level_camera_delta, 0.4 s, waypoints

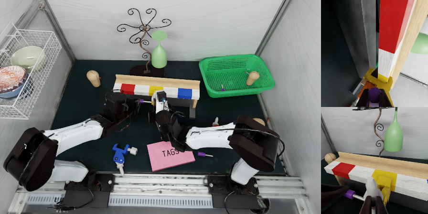R -18 656 456, -27 15 95, 96 7 26, 8. L -104 710 490, 43 47 77, 6 -87 50, 15. Camera 861, 0 84 54, 100 0 0

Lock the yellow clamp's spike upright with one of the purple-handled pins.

R501495500501501502501 L500499502500499500485
